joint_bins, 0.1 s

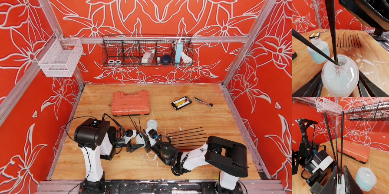R joints 68 104 35 68 28 0, 239 83 153, 77 64 -3, 64 -77 2, 16. L joints -11 114 16 74 66 23, 251 102 42, 21 -96 -17, -98 -21 0, 68. Camera -130 69 877, 65 0 -76, 0 -100 0

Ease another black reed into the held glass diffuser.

123 115 124 111 119 127 44 128 128 128 128 128 128 163
